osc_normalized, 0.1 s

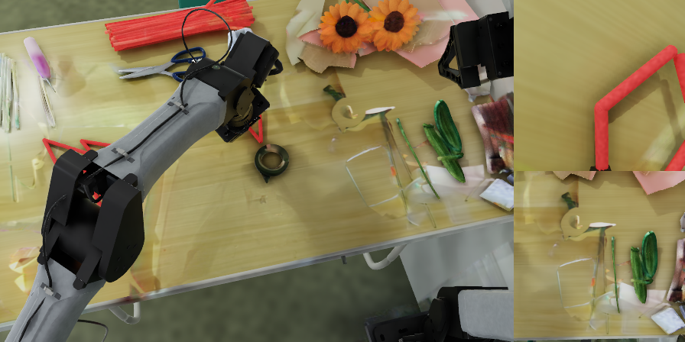R 280 -358 308, 47 -2 -88, -1 -100 1, 92. L 454 -94 15, 41 -16 -90, 40 -86 33, 3. Camera -4 1 703, 44 -13 -89, -23 -97 3

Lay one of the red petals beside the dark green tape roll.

[0.000, 0.000, 0.000, 0.000, 0.000, 0.000, -1.00, -0.001, -0.003, 0.001, 0.000, 0.000, 0.000, 0.40]
